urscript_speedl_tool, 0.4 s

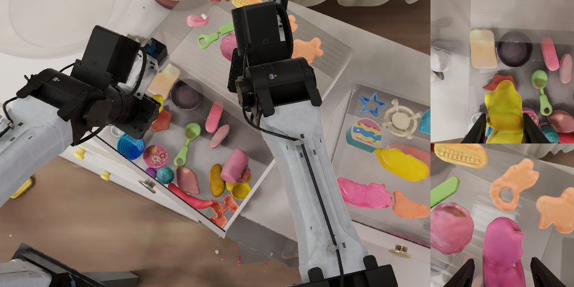R 83 640 328, 11 84 53, 98 0 -20, 63. L -129 675 273, 22 92 32, 83 0 -56, 42. Camera 779, 0 96 30, 100 0 0

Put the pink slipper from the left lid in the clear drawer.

speedl(in_tool([0.000, 0.000, 0.000, 0.00, 0.00, 0.00]), a=5) # right
rq_move(94) # right
speedl(in_tool([-0.050, -0.001, 0.107, 0.00, 0.00, -0.01]), a=5) # left
rq_move(255) # left
